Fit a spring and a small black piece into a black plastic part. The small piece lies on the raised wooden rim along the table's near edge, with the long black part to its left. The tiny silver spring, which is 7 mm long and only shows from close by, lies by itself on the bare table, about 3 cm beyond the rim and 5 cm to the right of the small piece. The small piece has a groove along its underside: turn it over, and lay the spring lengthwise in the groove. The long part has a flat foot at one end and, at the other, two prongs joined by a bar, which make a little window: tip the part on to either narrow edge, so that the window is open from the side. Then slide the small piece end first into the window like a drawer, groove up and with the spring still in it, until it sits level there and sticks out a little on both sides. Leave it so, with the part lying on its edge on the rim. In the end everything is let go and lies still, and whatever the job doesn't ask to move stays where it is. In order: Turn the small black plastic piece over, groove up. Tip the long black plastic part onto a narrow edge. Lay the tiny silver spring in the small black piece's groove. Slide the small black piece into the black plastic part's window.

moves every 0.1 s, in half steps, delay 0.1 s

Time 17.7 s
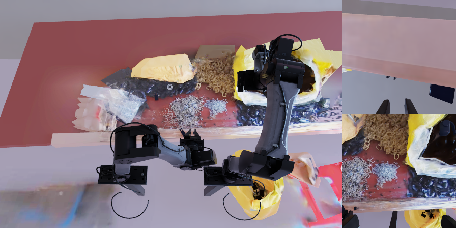C563 R572660365501588548600499501092 L525722341514542590401513509018

L503480501
L506484501
L506490501
L506496501
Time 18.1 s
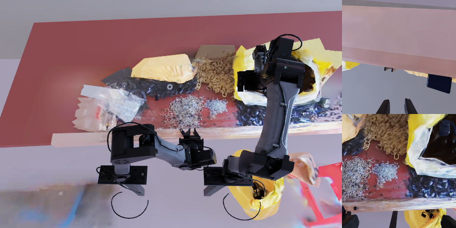C563 R572660365501588548600499501092 L524719341514542590401513509018

L506498501
L506498501
hold
hold
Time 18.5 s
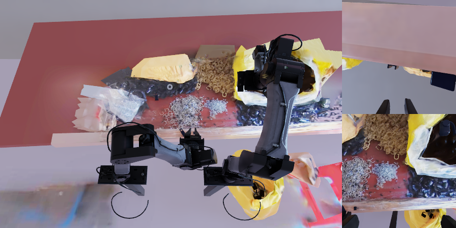C563 R572660365501588548600499501092 L525719341514542590401514509018

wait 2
L498500501494484463500
L500500500489468428500
L500500500485454394500
L500500500482446376500
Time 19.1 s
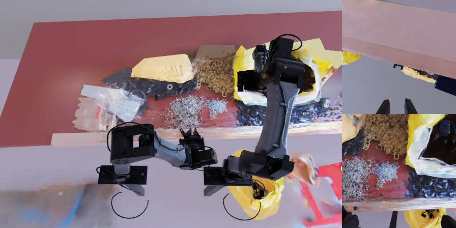C563 R572660365501588548600499501092 L525719341515542590406535499018

L500500500481440367500
L497500499480438363500
L497500499481438360500
L500500500480436358500
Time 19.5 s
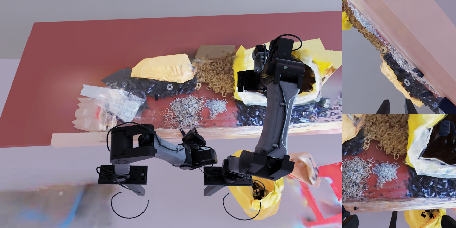C563 R572660365501588548600499501092 L525720341515541590446580473018

L500500500480436358500
L498500501480436358500
L500498500481436357500
L500498500480436356500
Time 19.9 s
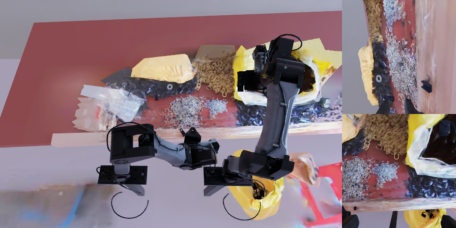C563 R572660365501588548600499501092 L525720340514540591512590459018

L494500502475458386500
L488500504470480414500
L483504504467500435500
L488506504467510445500
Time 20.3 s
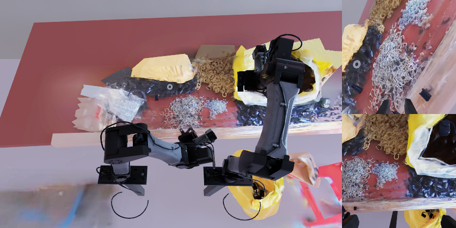C563 R572660365501588548600499501092 L522719341519545588554570453018

L498510501467518452500
L503510498466524455500
L508506497468526457500
L508504494469530458500
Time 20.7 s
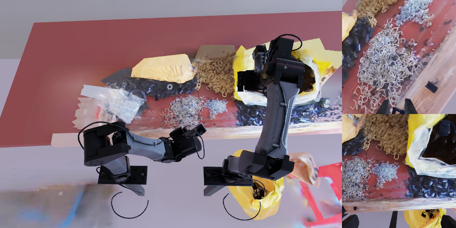C563 R572660365501588548600499501092 L517720343533554578563549439018

L512502492470532460539
L510502490470532460539
L518498487478528469522
L520496486480528468500
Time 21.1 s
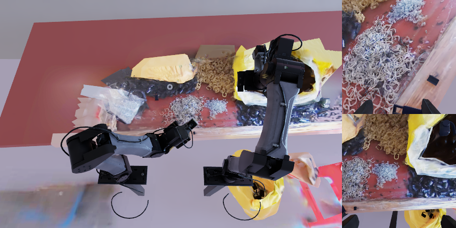C563 R572660365501588548600499501092 L514721344547559565562530428057

L517494486479530466500
L510496490482524471500
L510492490482524466500
L514490485481528465500
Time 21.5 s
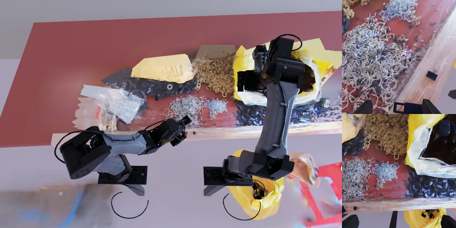C563 R572660365501588548600499501092 L513722344558560555559516421057

L513488486484526467500
L517484486492520474500
L525482483499518481500
L521484488503514483500
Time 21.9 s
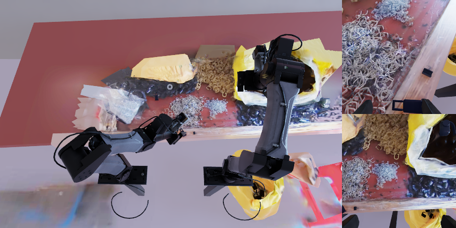C563 R572660365501588548600499501092 L512722344566560546555504416057

L517486493505510487500
L514486495505508487500
L512488496505504489500
L510488500504502492500
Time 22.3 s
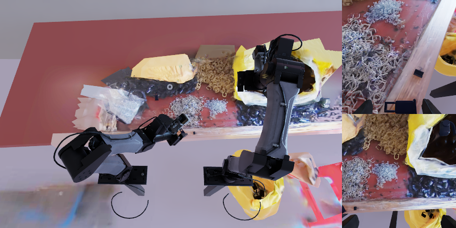C563 R572660365501588548600499501092 L513722342570557543552502414057

L508488504504500495500
L503492505
L502498503
hold
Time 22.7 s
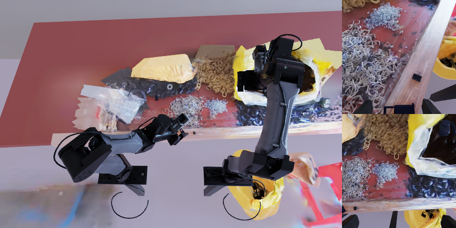C563 R572660365501588548600499501092 L514720343571555544551502414057

hold
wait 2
L496514498
L494522495497498499500
L493524493
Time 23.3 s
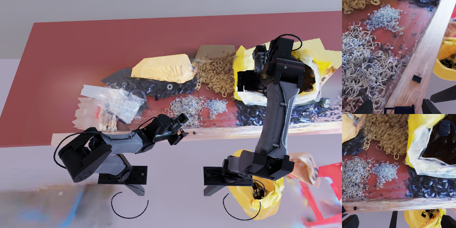C563 R572660365501588548600499501092 L514722343571555544551502414057

L493526493
L496520498
L498520497
L498522497
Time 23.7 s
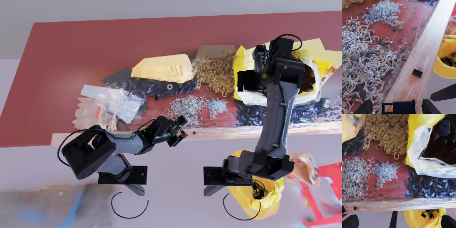C563 R572660365501588548600499501092 L513725342571555544551502414057

L498520497
L499518498
L499514498
L499510498
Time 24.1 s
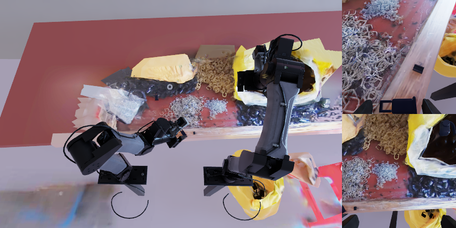C563 R572660365501588548600499501092 L513727342571555544551502414057

L499506498
L497506499
L496508498
L495510496
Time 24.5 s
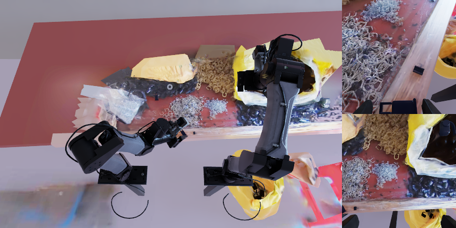C563 R572660365501588548600499501092 L514727342572554544551503414057

L496508498496496501500
L497506499
hold
hold
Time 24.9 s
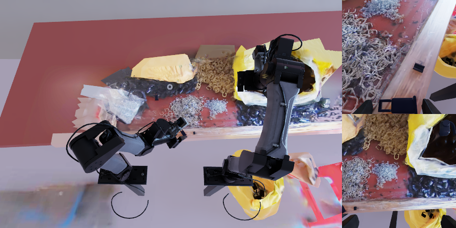C563 R572660365501588548600499501092 L513728342571555544552501415057

hold
hold
L500500500501500502495
L500500500501500502495
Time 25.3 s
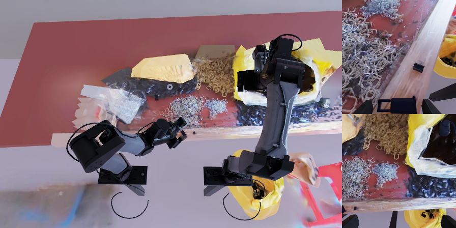C563 R572660365501588548600499501092 L513728341571555544552500415055

L500500500501500502494
L498500501501500502494
L498500501500500500494
L498500501500500500494
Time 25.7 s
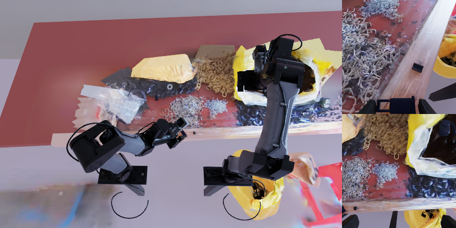C563 R572660365501588548600499501092 L513728341571555544552501415047

L498500501500500500494
L498500501500500500494
L498500501500500500494
L498500501500500500494
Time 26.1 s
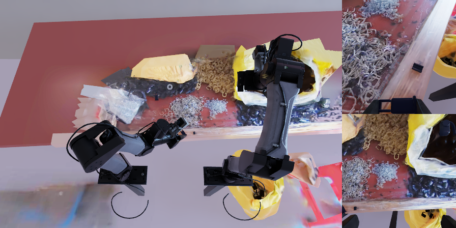C563 R572660365501588548600499501092 L513728341571555544552501415041

L500500500500500500495
L500500500500500500495
L500490500498500501507
L500482500
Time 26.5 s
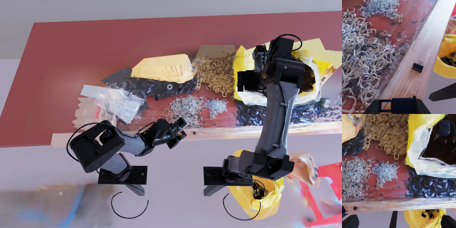C563 R572660365501588548600499501092 L513728341571555544552501415040

L500470500
L503460501
L504468502
L505478504
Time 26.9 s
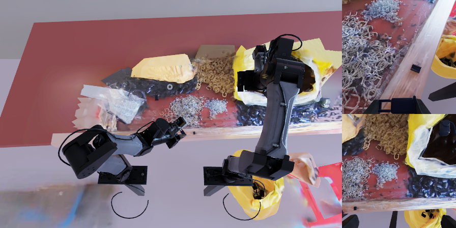C563 R572660365501588548600499501092 L513723341572554544552501415040

L503492501
L504494502
L508488504
L509484506
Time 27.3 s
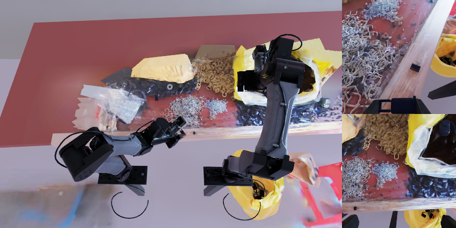C563 R572660365501588548600499501092 L512724341571556543552500415040

L508484504
L504490502
L501496502
hold
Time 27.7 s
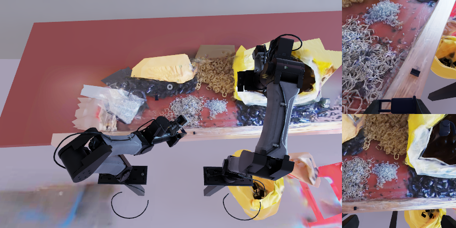C563 R572660365501588548600499501092 L513723341571555544552500415040

hold
hold
L516500501503498515500
L528500502504496531500
L538502503505494543500
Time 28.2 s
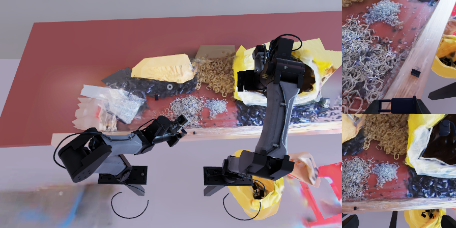C563 R572660365501588548600499501092 L516720342570557544551503414040

L528518502505490553500
L511538502502486562500
L502546503501484565500
L501542504502482567500
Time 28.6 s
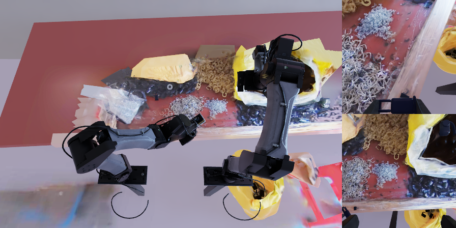C563 R572660365501588548600499501092 L528718342554570547549519415040

L499538503504482565500
L498536501504482565500
L494534502505482567500
L492534503505484567500
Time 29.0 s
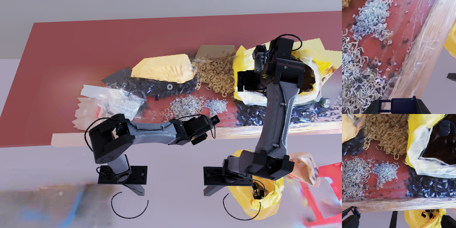C563 R572660365501588548600499501092 L535718342536579550547531418040

L491534501506484569500
L487532499506484569500
L486530497507486570500
L482528498508486572500
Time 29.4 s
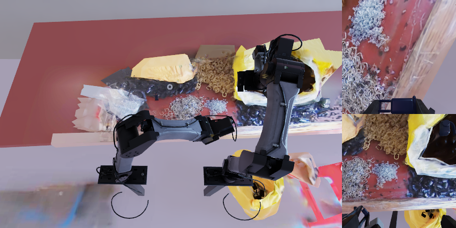C563 R572660365501588548600499501092 L545718343512584554541545421040

L479526498508486572500
L464526498506488561500
L446524496502524569500
L438522494496560578500
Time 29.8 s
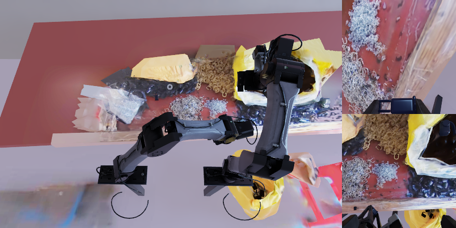C563 R572660365501588548600499501092 L548719343496583555534553422040

L447518498491590589500
L460518498489606593500
L466518499487614597500
L467518498485618598500
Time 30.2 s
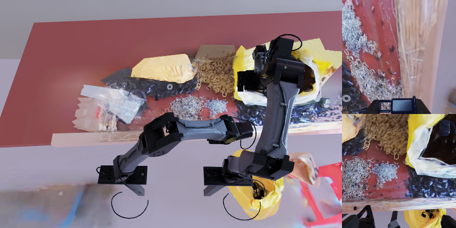C563 R572660365501588548600499501092 L546719343493584554481552417040

L468520500485620598500
L470520499483622599500
L472520498483622599500
L472520498483624599500
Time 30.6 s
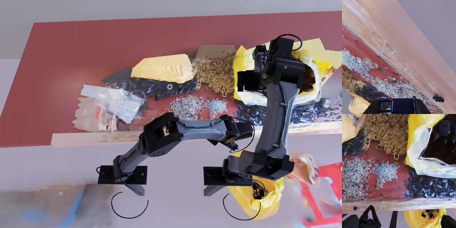C563 R572660365501588548600499501092 L545719343493585553419526447040

L471530496489590578500
L471538496494558558500
L469540494497532541500
L469546494498518533500
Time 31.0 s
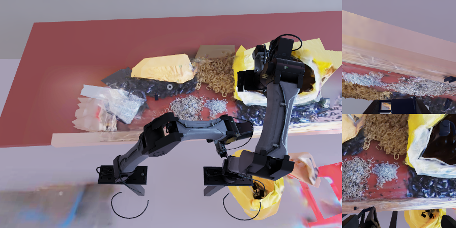C563 R572660365501588548600499501092 L545719344492585553405509471040

L469552494501512529500
L468556493499508527500
L468558493501506526500
L471556493500506524500
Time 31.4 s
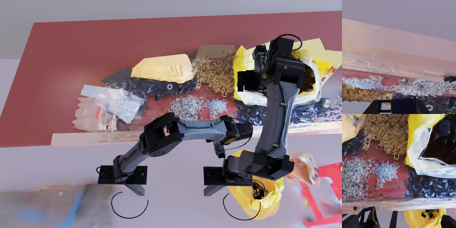C563 R572660365501588548600499501092 L545721344491585552404506474040

L473554492502504523500
L471550493500504522500
L471548493500504522500
L471544493500504522500
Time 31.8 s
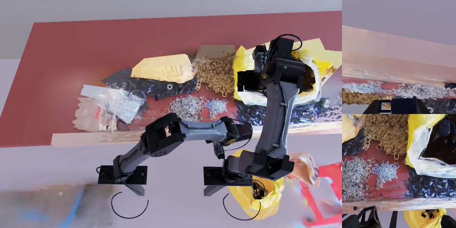C563 R572660365501588548600499501092 L545722343491585552404505474040

L471542493500504522500
L471542493500504522500
L471540493500504522500
L474534494501504519500
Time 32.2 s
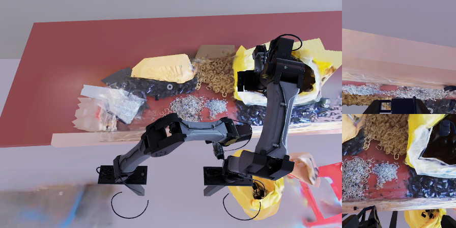C563 R572660365501588548600499501092 L544725343488585552403502474040

L482518498502504513500
L490504500502502506500
L491502501
L493502500
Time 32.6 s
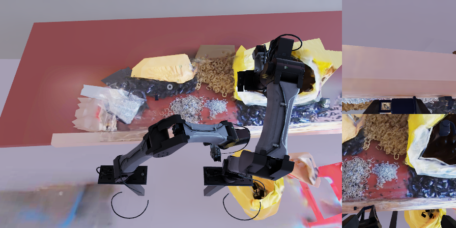C563 R572660365501588548600499501092 L542727343485583553403498476040

L494502499
L494502499
L494502499
L496502498
L496502498
L496502498
L496502498
L496502498
L496502498
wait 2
L498502497498500501518
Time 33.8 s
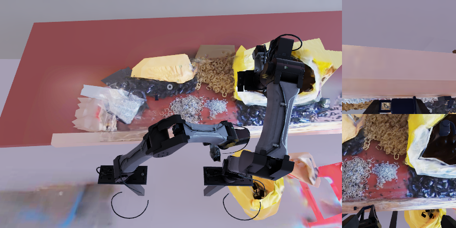C563 R572660365501588548600499501092 L542727343484583554403497476043

L498502497498500501518
L502498499498500501511
L507498500
L507498500
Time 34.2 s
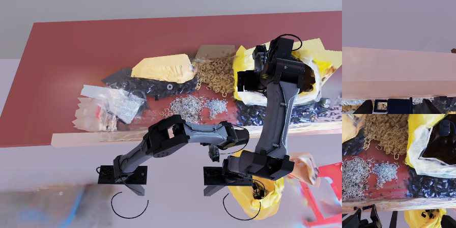C563 R572660365501588548600499501092 L541728342483583554403496476057

L507498500
L507488500
L507480500
L508466502501500497500
L505452504
L492440506505504497500
L478432508505508497500
